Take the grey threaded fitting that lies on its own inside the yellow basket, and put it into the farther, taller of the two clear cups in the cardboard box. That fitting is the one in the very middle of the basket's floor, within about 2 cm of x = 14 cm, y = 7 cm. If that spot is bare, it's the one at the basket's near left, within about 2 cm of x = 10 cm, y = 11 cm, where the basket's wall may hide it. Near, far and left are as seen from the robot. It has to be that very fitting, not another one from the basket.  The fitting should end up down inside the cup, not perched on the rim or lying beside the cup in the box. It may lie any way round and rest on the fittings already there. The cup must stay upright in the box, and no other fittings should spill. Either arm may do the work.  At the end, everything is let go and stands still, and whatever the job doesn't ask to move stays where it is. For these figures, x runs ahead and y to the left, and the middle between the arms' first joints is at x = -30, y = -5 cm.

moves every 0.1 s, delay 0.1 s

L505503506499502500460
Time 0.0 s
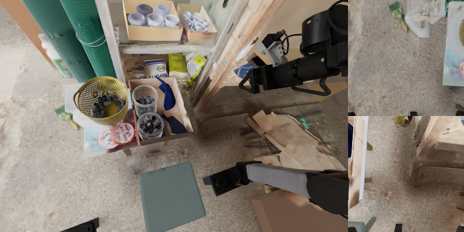C562 R581582330486588545595499531092 L402581271483588545594501534092

L510505511498505500460
L517510520497509500461
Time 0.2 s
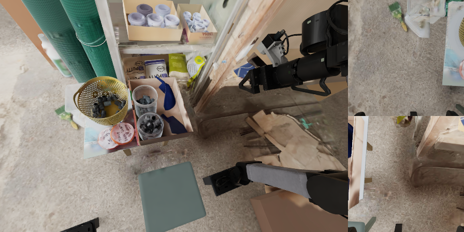C562 R581582330486588545595499531092 L403581272483588545595501533064

L520513526496510500482
L525516534496512501491
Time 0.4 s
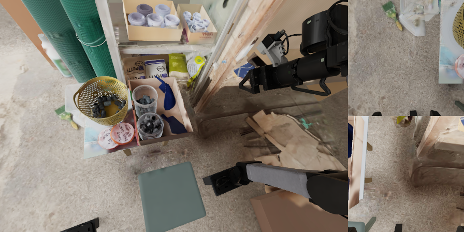C562 R581582330486588545595499531092 L407582275487589544596501526041

L528518539495513501500
L530519542495514501500
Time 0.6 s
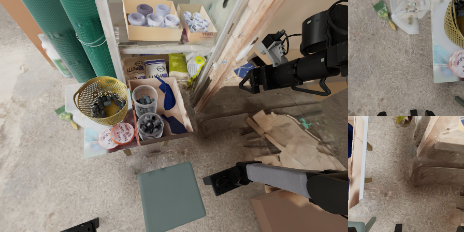C562 R581582330486588545595499531092 L412585280491590543598501518036

L530519544495515501500
L530515545497515502500
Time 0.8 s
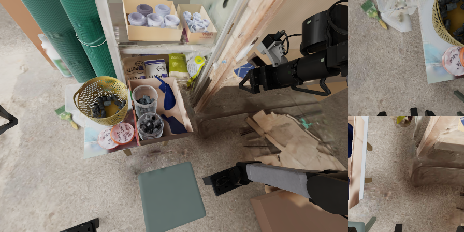C562 R581582330486588545595499531092 L418590286496592538600501508036

L531511546499516502500
L532510546499517502500
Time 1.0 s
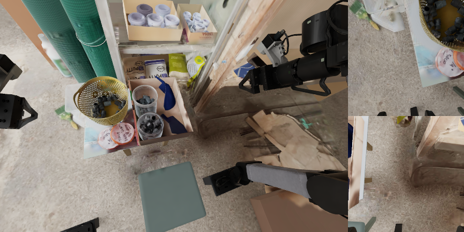C562 R581582330486588545595499531092 L423593293499594535600501500036

L533512546498518502500
L533513545497519502500
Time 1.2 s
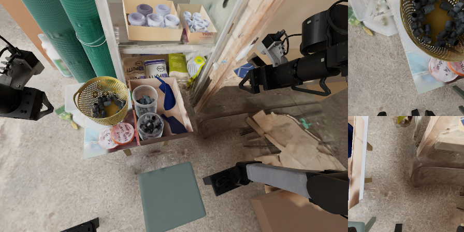C562 R581582330486588545595499531092 L428596300502594533600501491036

L534514543496519501500
L531513536496518501500
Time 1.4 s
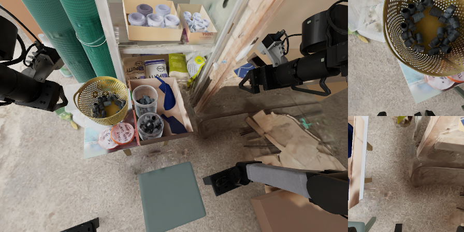C562 R581582330486588545595499531092 L434599308504595532598502482036

L528513527495516500500
L524512516494514500500
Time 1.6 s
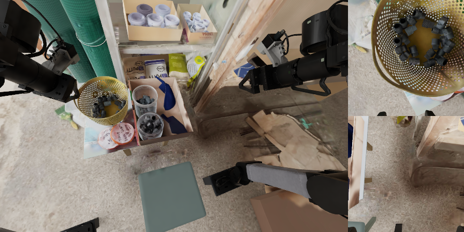C562 R581582330486588545595499531092 L438601316506595532597503475036

L520509510494512499500
L514506503495509499500
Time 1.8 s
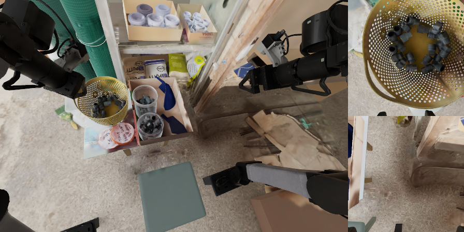C562 R581582330486588545595499531092 L441602320507595530595503469036

L510504497495506499500
L507503493495504499500
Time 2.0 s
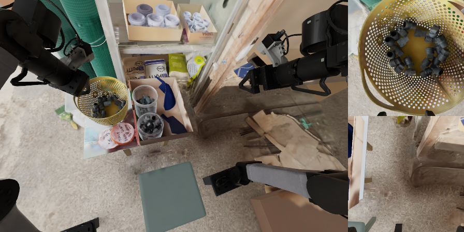C562 R581582330486588545595499531092 L442603322508595529594503466036

L506502493496504499500
L506504494496503499500
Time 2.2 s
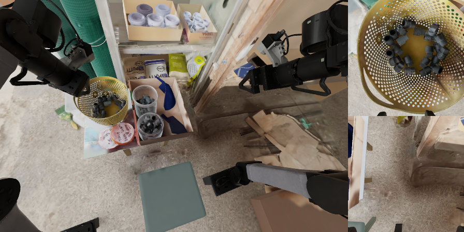C562 R581582330486588545595499531092 L442603321508596529594503466036

L506505495496503499500
L506504495496503499500
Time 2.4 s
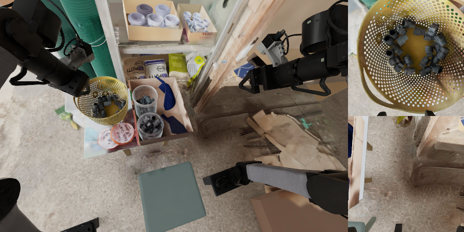C562 R581582330486588545595499531092 L442603321508596528594503465036

L506504495496503499500
L506504495496503499500
L506504495496503498500
L506504495497503498500
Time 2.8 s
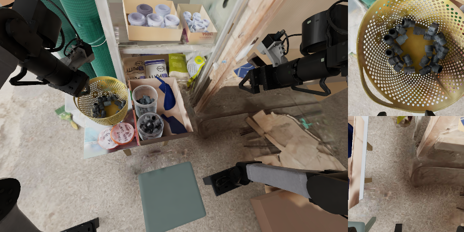C562 R581582330486588545595499531092 L443603321508596528594503465036

L505504496497503499500
L504503496497502499500
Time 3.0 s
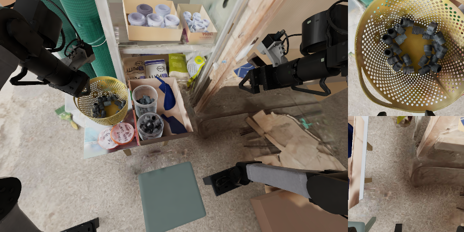C562 R581582330486588545595499531092 L443603321508596527594502465036

L504503496497502499500
L504503496497502499500
L504503497498502499500
L504503497498502499500
L504503497498502499500
L504503497498502499500
L504503497498502499500
L504503497498502499500
L504503497498502499500
L504511497495501500500
L503519498493499501500
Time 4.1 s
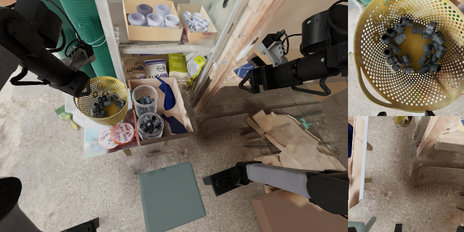C562 R581582330486588545595499531092 L443603321508596527593502464036

L501530499490497502500
L499538500488495504500
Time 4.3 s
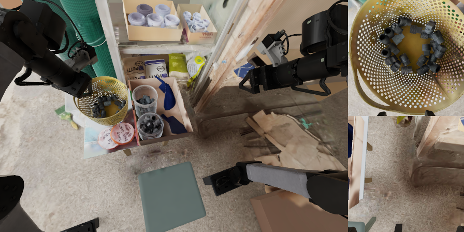C562 R581582330486588545595499531092 L444605321509596525593501463036

L497543498486493506500
L496545497485491507500
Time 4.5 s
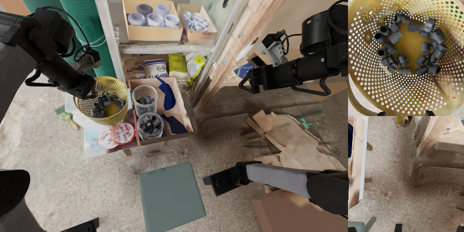C562 R581582330486588545595499531092 L445610322508598520593500464036

L494545495485490509500
L492544493485490510500
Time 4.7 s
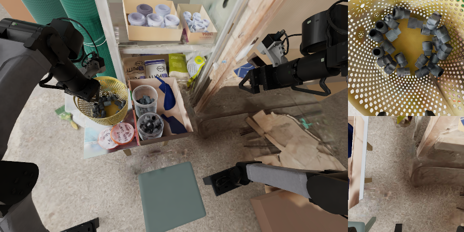C562 R581582330486588545595499531092 L445617322506599514594500466036

L492543492486490511500
L492542491486491511500
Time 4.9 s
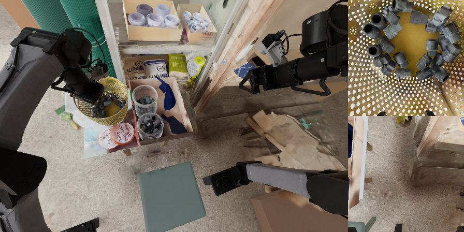C562 R581582330486588545595499531092 L445624322502600508595501469036

L491541490486491512500
L491541489486491512500
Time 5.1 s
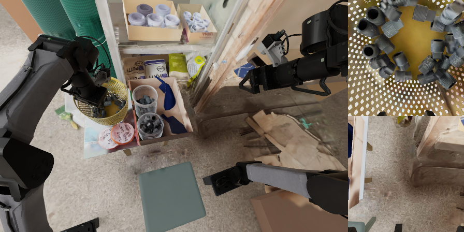C562 R581582330486588545595499531092 L446630322498600503596502471036

L490536488487492512500
L489530488489492511500
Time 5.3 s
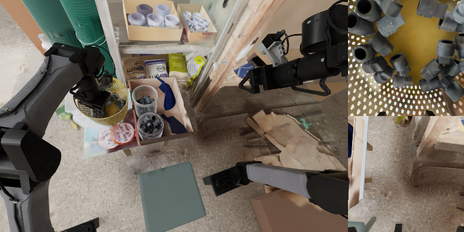C562 R581582330486588545595499531092 L445637322495600496596504473036

L489524487491493511500
L488521487491494510500
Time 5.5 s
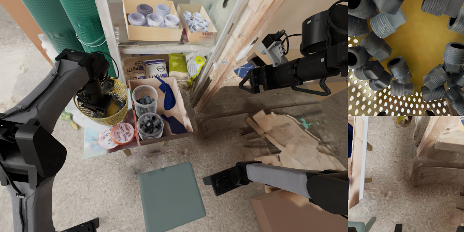C562 R581582330486588545595499531092 L445641321491599492597506475036

L489516487492495509500
L491513488493496507500
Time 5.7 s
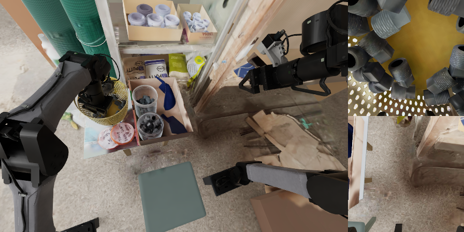C562 R581582330486588545595499531092 L445643321489599490597508477036

L491508489494497506500
L492505489495497506500
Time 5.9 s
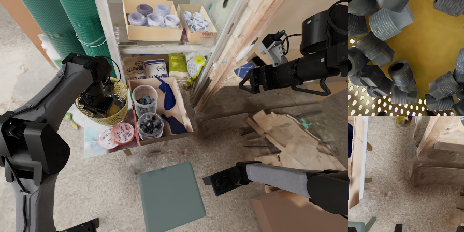C562 R581582330486588545595499531092 L444645320488599489597509477036

L493505489495497506500
L493505489495497505500
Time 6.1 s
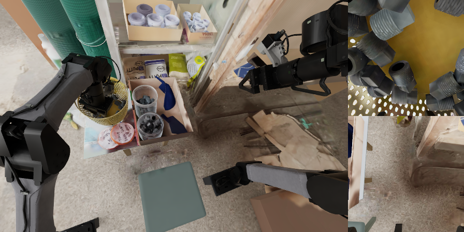C562 R581582330486588545595499531092 L444645320488599489597509478036

L493505489495498505500
L492505489495498505500
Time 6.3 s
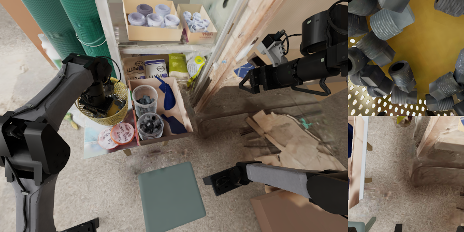C562 R581582330486588545595499531092 L444645320488599489597510478036

L492504489495498505500
L493504490495498505500
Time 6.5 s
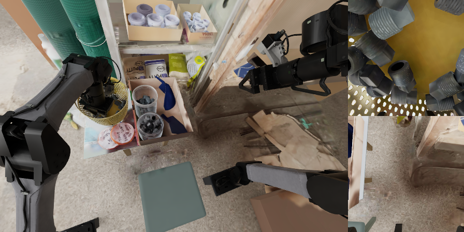C562 R581582330486588545595499531092 L444645320488599488597510478036

L493504490495498505500
L493503490495498505500
L492503490495498505500
L492504490495498505500
L493503490495498505500
L492503490495498505500
L493504490495498505500
L493503490495498505500
L493503490495498505500
L492505489495498505500
L491507488494498506500
L491508488494497506500
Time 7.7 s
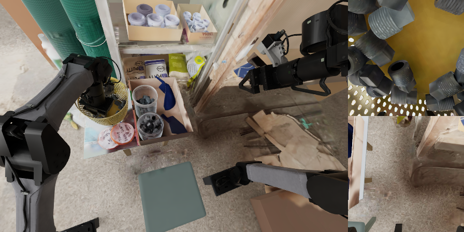C562 R581582330486588545595499531092 L444645320488599488597510478036

L490509487493497507500
L490510487493497507500
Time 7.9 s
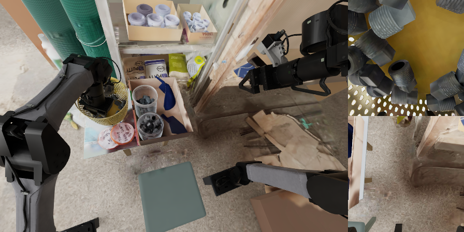C562 R581582330486588545595499531092 L444645320487598488597510478036

L490512486492497507500
L491510486492498507500
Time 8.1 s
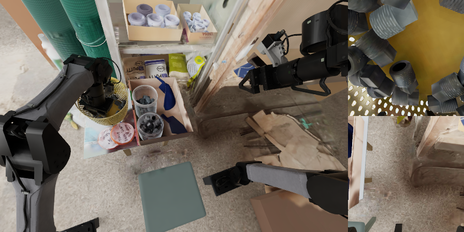C562 R581582330486588545595499531092 L444646320486598488597511478036

L491508486493498506500
L492506487494498506500
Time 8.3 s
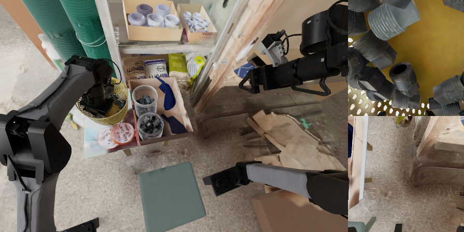C562 R581582330486588545595499531092 L443647320486598487597511478036

L492505487494498506500
L492504488494498505500
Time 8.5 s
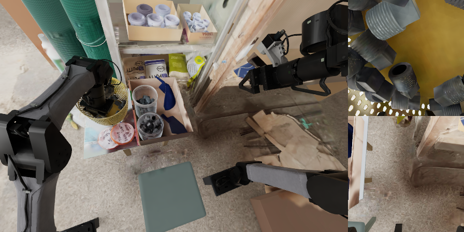C562 R581582330486588545595499531092 L443647319485598486597511478036

L492503488495498505500
L492503488495498505500
L492503488494498505500
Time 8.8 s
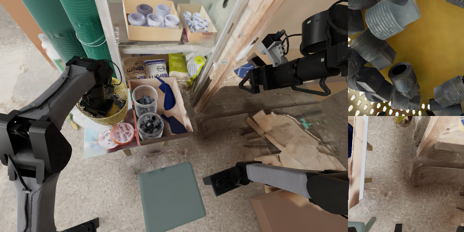C562 R581582330486588545595499531092 L443648319485598486597511478036

L492502490495498505500
L492502490495498505500
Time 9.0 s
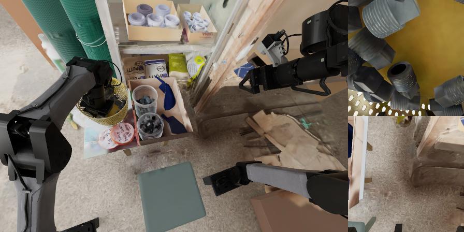C562 R581582330486588545595499531092 L443648319485598485597511478036

L493502490495498505500
L493502490495498505500
L492502490495498505500
L492502490495498505500
L493502490495498505500
L492502490495498505500
L492502490495498505500
L493502490495498505500
L491502488495498506500
L489503486494498507500
L489505485493498507500
L489507484492498507500
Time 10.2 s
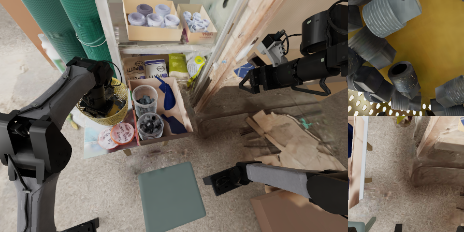C562 R581582330486588545595499531092 L443648318484598485597512478036

L490509485492498506500
L491512484491498506500
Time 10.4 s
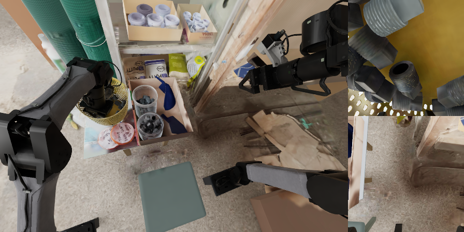C562 R581582330486588545595499531092 L443648318484597485597513478036

L491514484491498506500
L491515484491498506500
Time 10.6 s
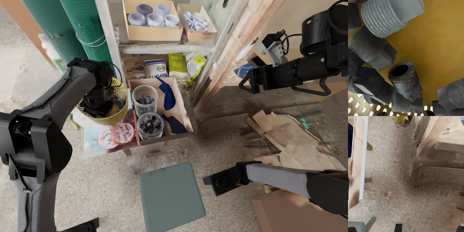C562 R581582330486588545595499531092 L443649318484597484597512478036

L491514485491498506500
L491515486491498506500
